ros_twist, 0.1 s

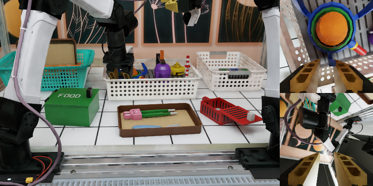R 316 -64 334, -15 94 -30, -88 -27 -40, 32. L 395 74 74, 32 -9 -94, -24 -97 1, 25. Camera -572 51 403, 93 -4 -37, -4 -100 0

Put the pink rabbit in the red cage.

right_twist: {linear: {x: 0.000, y: 0.000, z: 0.000}, angular: {x: 0.00, y: 0.00, z: 0.00}}
right_gripper: {position: 0.032}
left_twist: {linear: {x: -0.098, y: 0.002, z: 0.108}, angular: {x: 0.14, y: 0.04, z: -0.47}}
left_gripper: {position: 0.026}
